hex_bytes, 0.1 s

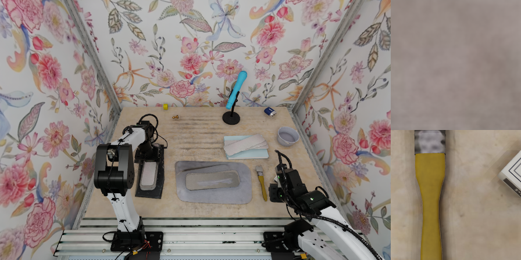R 340 781 307, 2 85 52, 100 0 -4, 39. L -232 822 465, -1 100 -2, 100 1 2, 75. Camera 863, 0 77 64, 100 1 0

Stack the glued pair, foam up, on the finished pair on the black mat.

8008008008008008009328068008497E67FB7FB3C4
